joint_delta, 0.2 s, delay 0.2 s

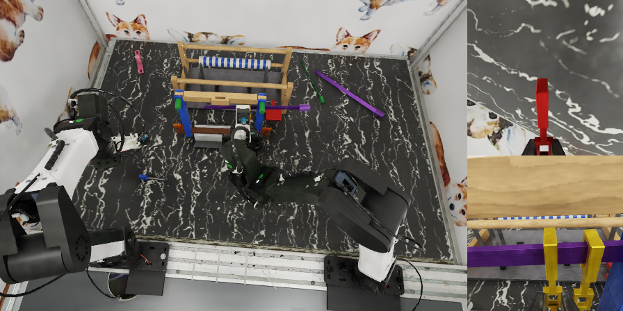R joints 62 116 59 42 53 13, 368 41 135, 98 8 -17, 8 -100 -1, 13. L joints 13 80 47 -42 -13 80, 257 411 76, 19 31 -93, -87 -39 -30, 12. Camera -33 35 801, 40 3 -92, 8 -100 1

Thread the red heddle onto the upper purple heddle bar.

R501503502498499500487 L497494505496498497488
